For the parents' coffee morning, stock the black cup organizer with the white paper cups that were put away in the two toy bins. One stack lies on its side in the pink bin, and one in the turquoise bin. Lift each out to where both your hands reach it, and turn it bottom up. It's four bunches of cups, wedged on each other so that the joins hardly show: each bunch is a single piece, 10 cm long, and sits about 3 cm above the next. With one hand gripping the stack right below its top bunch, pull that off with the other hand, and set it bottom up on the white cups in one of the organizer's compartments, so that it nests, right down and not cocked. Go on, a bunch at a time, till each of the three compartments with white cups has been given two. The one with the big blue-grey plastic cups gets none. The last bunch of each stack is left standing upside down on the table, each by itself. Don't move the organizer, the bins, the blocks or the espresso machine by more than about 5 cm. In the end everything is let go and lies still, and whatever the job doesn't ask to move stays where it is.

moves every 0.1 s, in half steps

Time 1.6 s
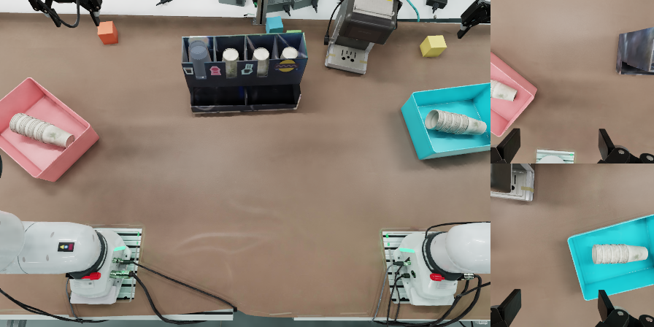C572 R658660388497600493599502485087e651590272 L400647383500599486600501505088e390591276

L478518494502492500500
L458534490502484502500
L418564477506470504500
L388586463508460506500
L367598448510454506500
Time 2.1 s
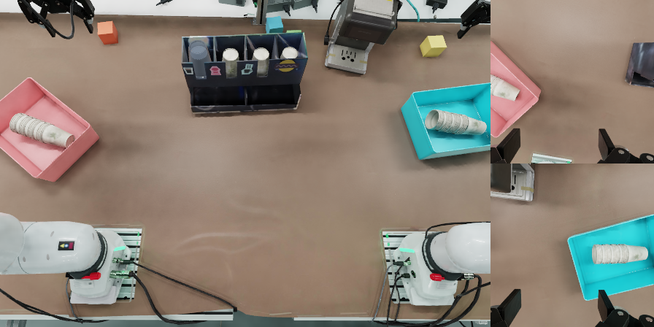C572 R658660388497600493599502485087e651590272 L390657384501599487598502519088e388591274

L359604438512450508500
L357604434512448510500
L361604434512448510500
L363604434512448510500
L365604438512450512500
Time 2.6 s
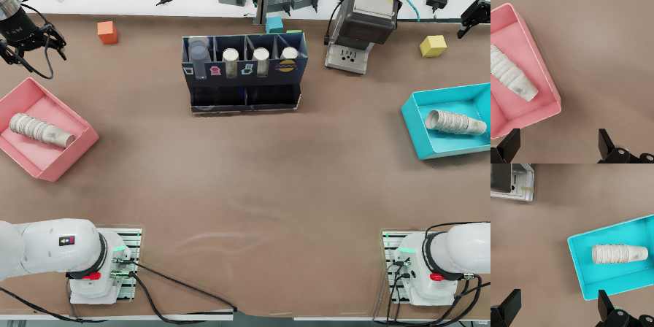C572 R658660388497600493599502485087e651590272 L366676377501600492588503547088e385589265

L365604440512450512500
L367602442512450512500
L369604445512450510500
L369606449510452510500
L373614453510452510500
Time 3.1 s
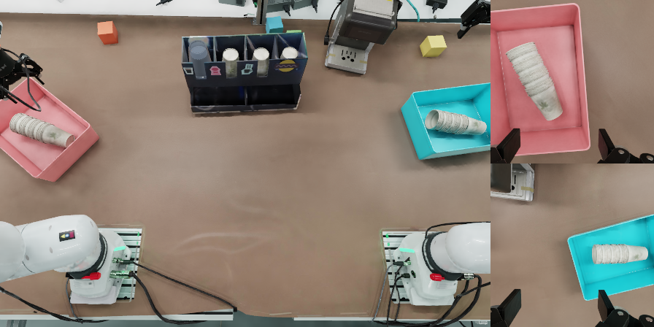C572 R658660388497600493599502485087e651590272 L338699367497600500567502575088e382589264

L376622461508450510500
L386634467508448510500
L394640471506448510500
L414626477506454510500
L432608483504462508500
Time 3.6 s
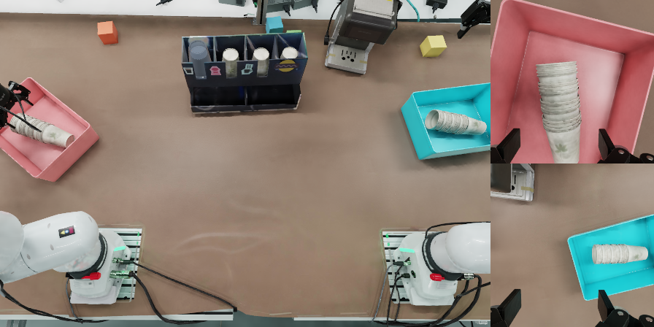C572 R658660388497600493599502485087e651590272 L318724361492600503540500592088e376592274

L458566492502474506500
L478530496502486504500
L488502500502492502500
L492490500
L492488500
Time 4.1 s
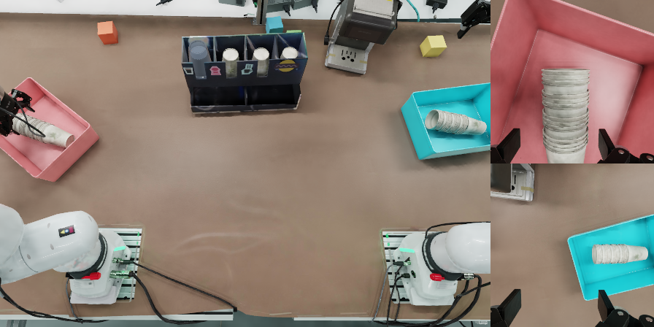C572 R658660388497600493599502485087e651590272 L315732360491600503533501594088e373594280

L492488500
L492488500
L494490498
L498492498
L500496496
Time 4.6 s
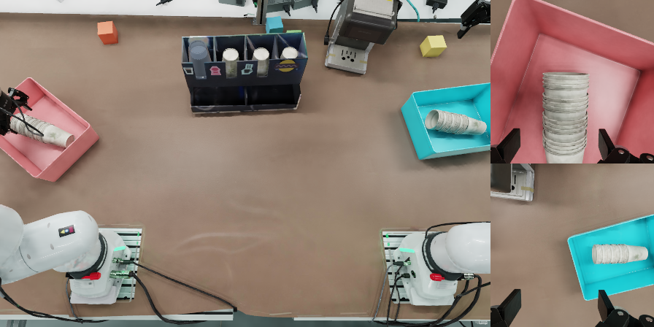C572 R658660388497600493599502485087e651590272 L314730360490599504531499595088e373594280

L502498496
L502500496
L504502494
L504502494
L504502494
L502502496
L502500496
